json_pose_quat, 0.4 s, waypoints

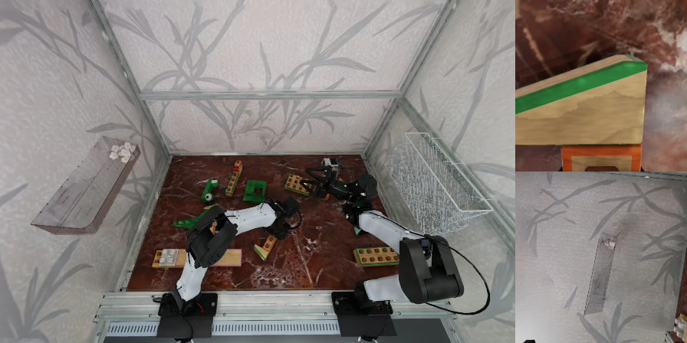R 343 -114 304, 37 92 11, 13 6 -99, 80. L 262 -19 28, 17 -8 -98, -51 -86 -1, 31. Camera -116 56 886, 64 0 -77, -1 -100 -1
{"right": {"position": [0.343, -0.114, 0.304], "rotation": [0.722, -0.662, 0.095, -0.177], "gripper": 0.080}, "left": {"position": [0.262, -0.019, 0.028], "rotation": [0.018, 0.960, -0.264, 0.093], "gripper": 0.031}}

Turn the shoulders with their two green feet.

{"right": {"position": [0.344, -0.114, 0.304], "rotation": [0.722, -0.662, 0.096, -0.179]}, "left": {"position": [0.261, -0.018, 0.016], "rotation": [0.020, 0.960, -0.262, 0.093], "gripper": 0.000}}
